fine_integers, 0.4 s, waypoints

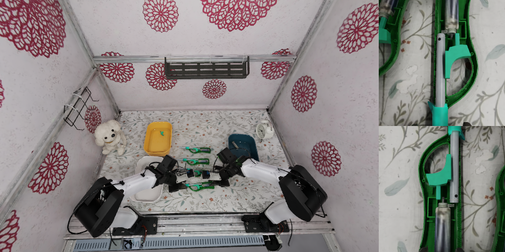R 186 -64 39, -8 57 -82, 99 13 -1, 22. L 181 76 34, 5 -60 -80, -99 -11 2, 34. Camera -121 56 880, 64 -1 -77, -2 -100 0
18576,-6359,3907,-17387,-19694,-5335,2177,18148,7618,3379,19655,-17448,6309,3445

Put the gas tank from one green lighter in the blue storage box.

18618,-6665,3034,-17532,-19586,-5381,2167,18165,7635,1817,19591,-17437,6478,3426
